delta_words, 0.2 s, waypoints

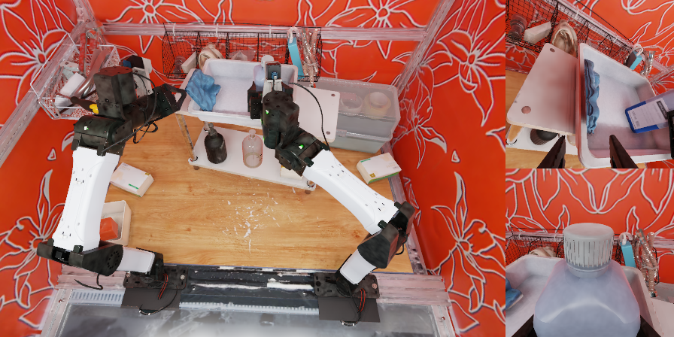R 36 476 570, -8 2 100, 100 1 8, 64. L -200 485 542, 42 38 82, 82 -56 -15, 39. Camera 932, 0 84 55, 100 0 0

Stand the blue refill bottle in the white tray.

R right 3 down 2 cw 1 tipright 1 close 41 L close 1
